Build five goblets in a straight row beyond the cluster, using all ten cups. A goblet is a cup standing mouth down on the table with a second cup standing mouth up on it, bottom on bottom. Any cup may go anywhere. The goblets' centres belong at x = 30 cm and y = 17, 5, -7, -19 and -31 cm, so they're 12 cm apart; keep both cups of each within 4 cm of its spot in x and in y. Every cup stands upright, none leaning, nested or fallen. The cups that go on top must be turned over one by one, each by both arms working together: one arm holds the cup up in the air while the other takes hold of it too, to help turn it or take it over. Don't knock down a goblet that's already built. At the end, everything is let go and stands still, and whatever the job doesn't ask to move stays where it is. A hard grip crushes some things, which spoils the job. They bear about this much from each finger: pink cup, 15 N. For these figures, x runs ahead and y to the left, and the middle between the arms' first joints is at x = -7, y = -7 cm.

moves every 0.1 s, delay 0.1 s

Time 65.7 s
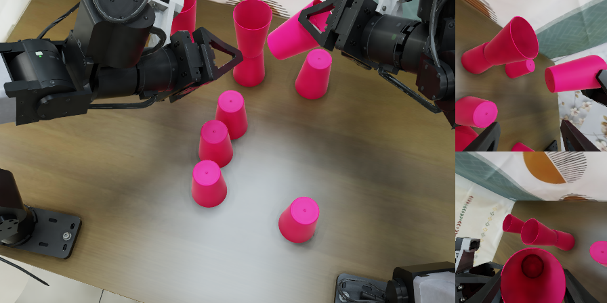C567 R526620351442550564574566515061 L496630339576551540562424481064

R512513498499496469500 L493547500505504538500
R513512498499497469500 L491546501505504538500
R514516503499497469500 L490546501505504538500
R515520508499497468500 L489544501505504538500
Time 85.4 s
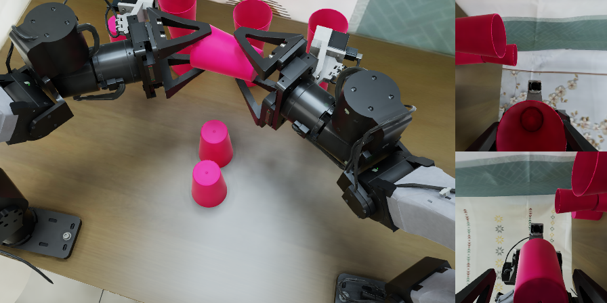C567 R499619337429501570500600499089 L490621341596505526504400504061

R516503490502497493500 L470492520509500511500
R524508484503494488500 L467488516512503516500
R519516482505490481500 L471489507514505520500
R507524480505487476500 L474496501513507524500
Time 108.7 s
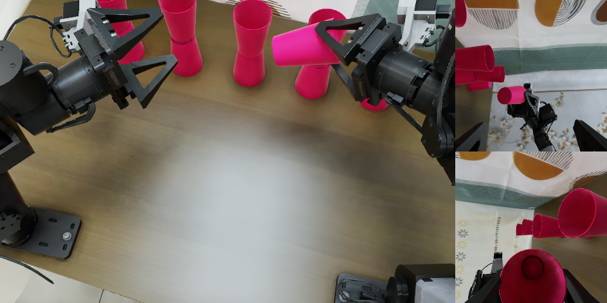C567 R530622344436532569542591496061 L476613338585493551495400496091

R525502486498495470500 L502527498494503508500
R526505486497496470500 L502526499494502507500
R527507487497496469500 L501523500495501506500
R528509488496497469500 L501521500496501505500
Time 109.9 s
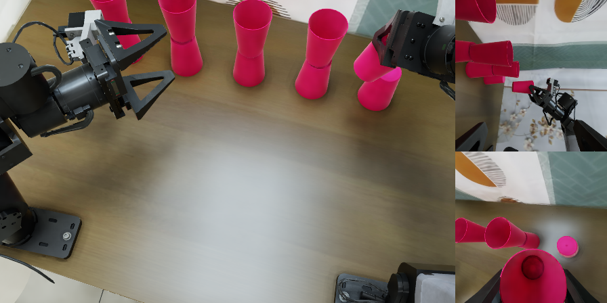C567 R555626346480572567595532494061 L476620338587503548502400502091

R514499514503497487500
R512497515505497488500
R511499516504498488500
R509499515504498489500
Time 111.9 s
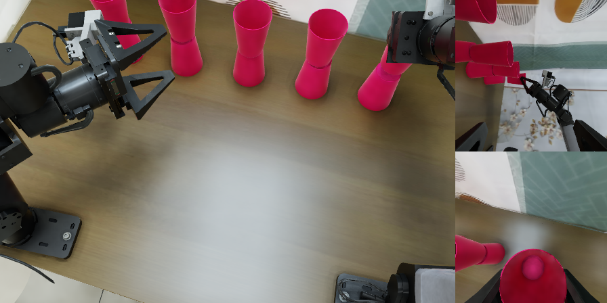C567 R565634355503575566600500495061 L476620338587503549502400502091

R499498501
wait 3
R499503500
R500506500498500501500
R499512501496500501500
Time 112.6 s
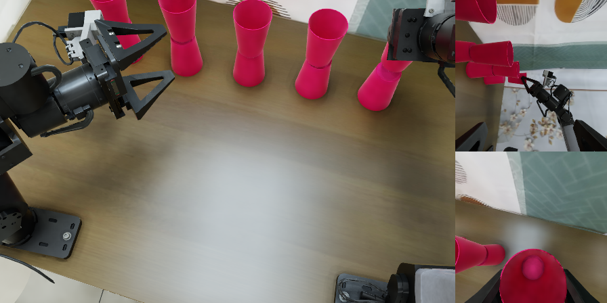C567 R565633356503575566600500495061 L476620338587503549502400502091

R499517502495500501500
R499514502496500501500
R499508501
R499503500
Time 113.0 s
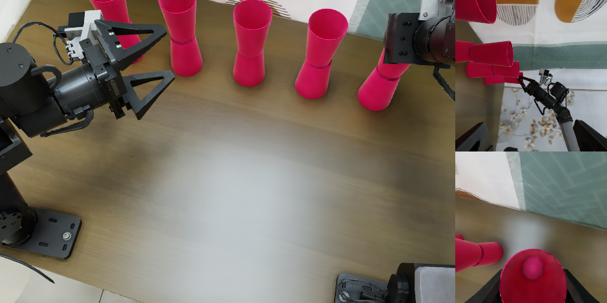C567 R565637356503578563600500495061 L476620338587503549502400502091

hold
R499501500500500501531
R499501499499500501531
R499502499499500501517
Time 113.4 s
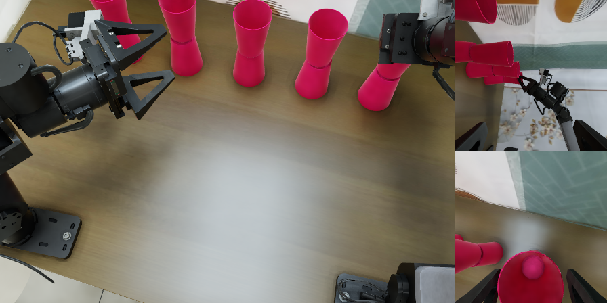C567 R565638356503578562600500495083 L476620338587503549502400502091

hold
hold
hold
R500498494
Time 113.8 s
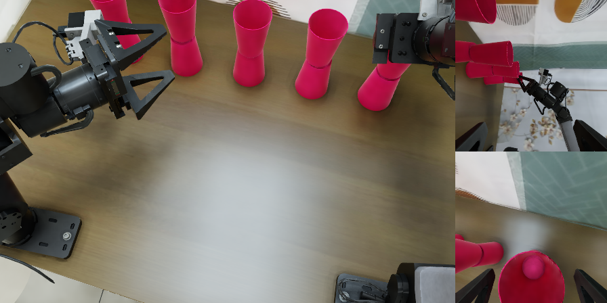C567 R565638356503578562600500495091 L476620338587503549502400502091

R500495489
R500486473
R500477458
R500471447
R500475442
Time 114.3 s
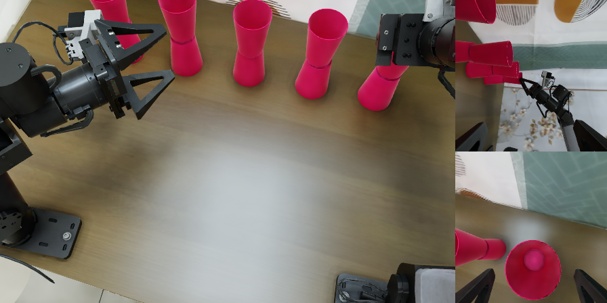C567 R564632352502576565600501496091 L476620338587502549502400502091

R500491451494500500500
R501502460492500500500
R502508473493501500500
R502508480494501500500
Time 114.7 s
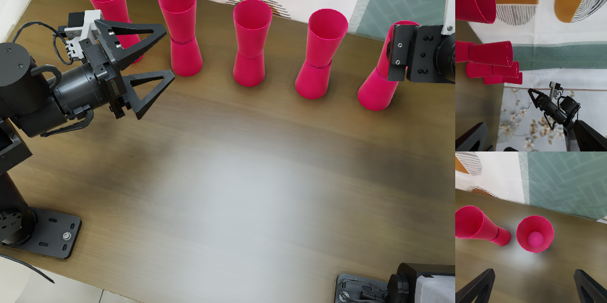C567 R563624342502575566600501496091 L476620338587502549502400502091

R502507485496501500500
R502506486497501500500
R503505487497501500500
R502505487497501500500
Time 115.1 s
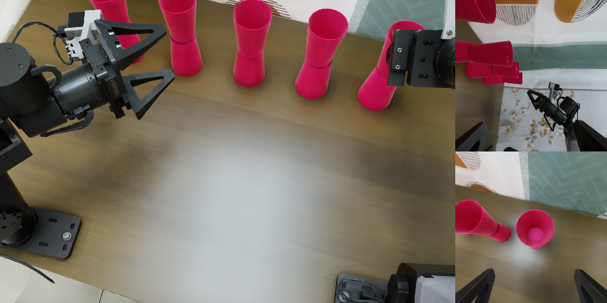C567 R563625340502577564600501496091 L476620338587502549502400502091

R502506489497501500500
R501506492
R501506496
R501503499
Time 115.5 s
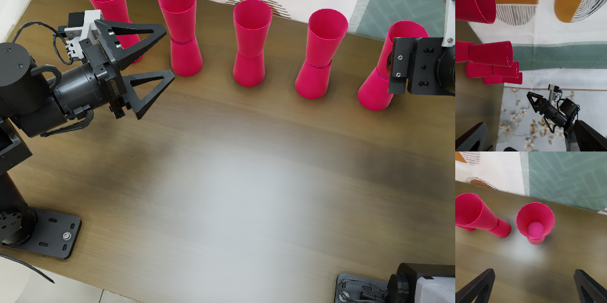C567 R563626337502578563600501496091 L476620338587502549502400502091

hold
hold
hold
hold
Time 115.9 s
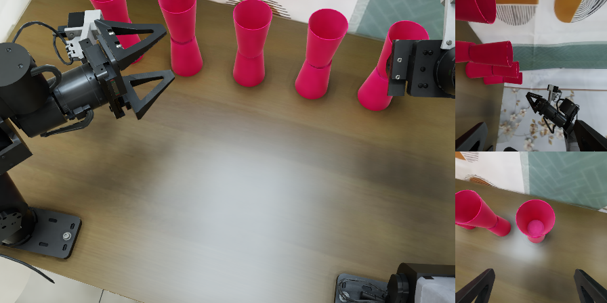C567 R563627337502578562600501496091 L476620338587502549502400502091

hold
hold
hold
hold
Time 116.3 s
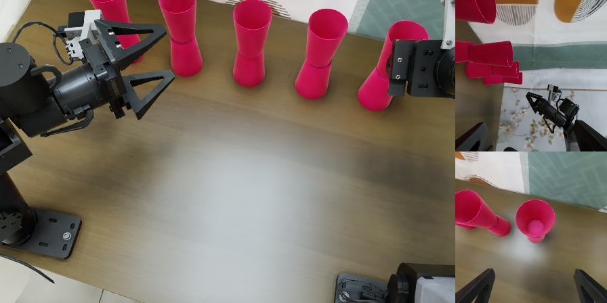C567 R563627337502578562600501496091 L476620338587502549502400502091

hold
hold
hold
hold
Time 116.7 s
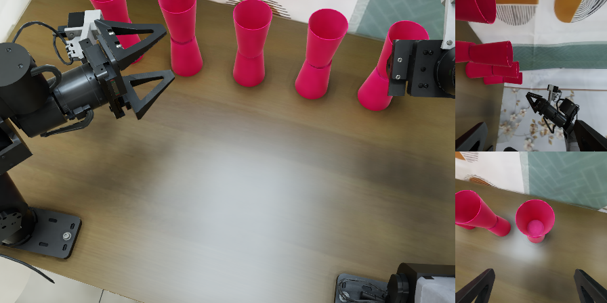C567 R563627337502578562600501496091 L476620338587502549502400502091

hold
hold
hold
hold
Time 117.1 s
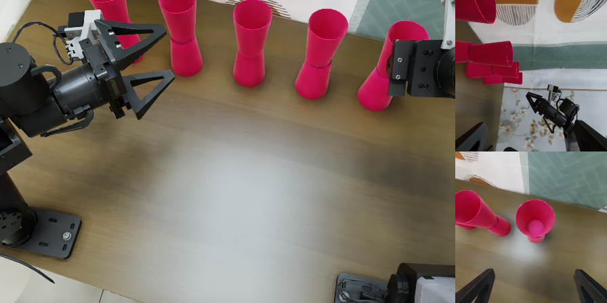C567 R563627337502578562600501496091 L476620338587502549502400502091

done
